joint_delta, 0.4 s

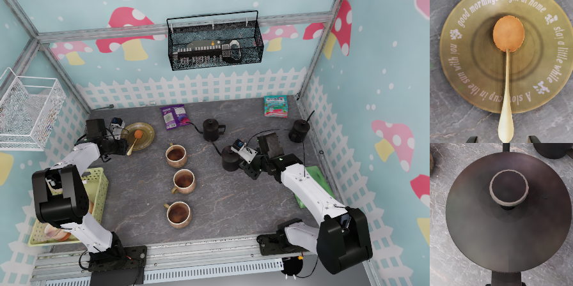R joints 14 66 44 -32 -18 -30, 276 -179 140, 45 44 -78, 76 -65 7, 17. L joints 6 101 66 -21 10 17, 440 321 93, 56 -12 -82, -24 -97 -1, 35. Camera -137 -48 933, 55 -3 -84, -8 -100 -2

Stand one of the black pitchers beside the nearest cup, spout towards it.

R524434451366359290483 L500500500500500500501
